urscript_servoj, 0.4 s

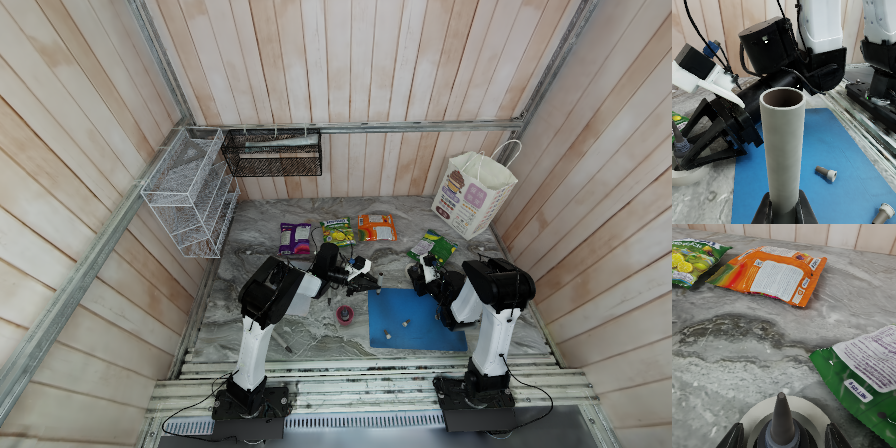R joints 4 118 20 78 -18 -6, 387 -229 32, 87 36 -33, 38 -93 -1, 47. L joints -32 124 60 46 72 17, 292 -68 113, -26 -96 -10, -97 26 2, 13. Camera -117 61 905, 64 -1 -76, -3 -100 -2
servoj([0.0670, 2.0559, 0.3566, 1.3641, -0.3071, -0.1084]) # right
rq_move(129) # right
servoj([-0.5616, 2.1609, 1.0391, 0.7967, 1.2546, 0.2983]) # left
rq_move(221) # left

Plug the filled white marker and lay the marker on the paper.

servoj([0.0370, 1.6066, 0.2157, 0.9658, -0.3574, -0.0920]) # right
rq_move(125) # right
rq_move(255) # left
